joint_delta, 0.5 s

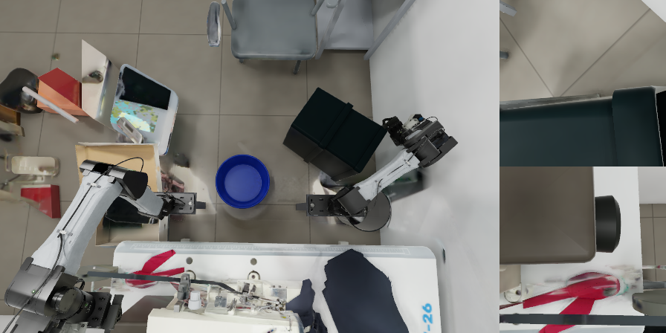R joints -13 76 98 -83 -5 -11, 272 -361 1032, 48 -2 -88, -2 -100 2, 92. L joints 128 164 95 2 -29 1, -377 654 504, -60 -4 -80, 57 68 -46, 88. Camera 18 -6 1705, -16 0 -99, -2 100 0

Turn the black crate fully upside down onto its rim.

L505629608535513461502
